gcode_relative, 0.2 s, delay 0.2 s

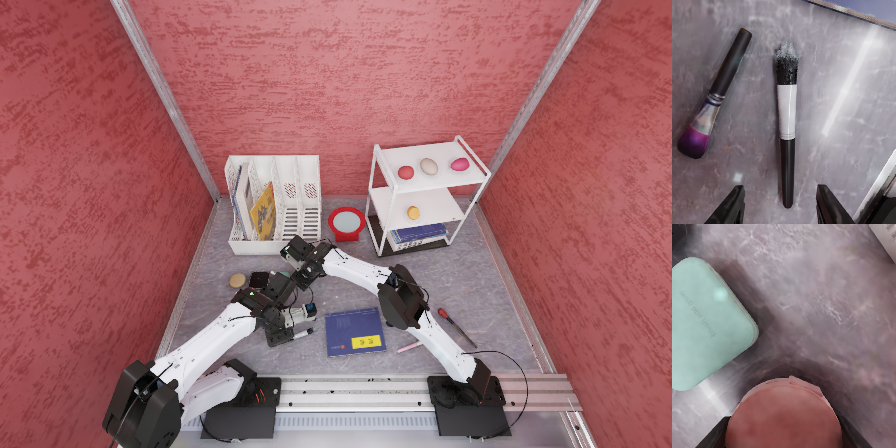R 345 167 20, 22 31 -93, 81 -59 0, 58. L 146 201 68, 7 -16 -98, -94 -35 -1, 43. Camera -110 58 884, 63 -1 -78, -1 -100 0

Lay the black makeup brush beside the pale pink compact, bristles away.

T1 G91 G1 X-3.4 Y-6.1 Z15.7 A-1.1 B0.5 C-0.5 S67.7
T2 G91 G1 X-3.4 Y-0.7 Z-21.4 A0.3 B0.6 C0.1 S42.1
